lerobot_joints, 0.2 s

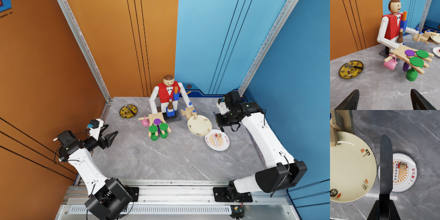R joints 11 83 90 -73 1 3, 317 -251 248, 38 4 -92, 12 -99 0, 13. L joints 48 59 55 -58 74 63, 249 340 284, 80 -55 -24, -57 -82 -1, 71. Camera -123 55 885, 64 1 -77, 0 -100 -1
{"right_j1.pos": 10.6, "right_j2.pos": 83.0, "right_j3.pos": 90.3, "right_j4.pos": -73.4, "right_j5.pos": 1.3, "right_j6.pos": 3.1, "right_grip.pos": 14, "left_j1.pos": 48.3, "left_j2.pos": 59.4, "left_j3.pos": 54.6, "left_j4.pos": -58.2, "left_j5.pos": 74.4, "left_j6.pos": 62.5, "left_grip.pos": 76}

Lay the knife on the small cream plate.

{"right_j1.pos": 20.0, "right_j2.pos": 85.0, "right_j3.pos": 96.8, "right_j4.pos": -78.5, "right_j5.pos": 10.3, "right_j6.pos": 22.3, "right_grip.pos": 0, "left_j1.pos": 48.3, "left_j2.pos": 59.4, "left_j3.pos": 54.6, "left_j4.pos": -58.2, "left_j5.pos": 74.4, "left_j6.pos": 62.5, "left_grip.pos": 75}
